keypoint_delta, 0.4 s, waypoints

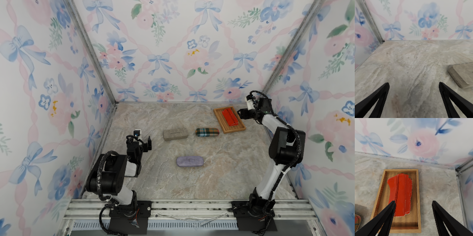R 461 758 681, -15 64 75, 98 -1 20, 70. L -211 803 493, -3 31 95, 100 2 2, 93. Camera 875, 1 77 63, 100 -2 0

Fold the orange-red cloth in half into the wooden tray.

R496499493502502497493504496 L500500500
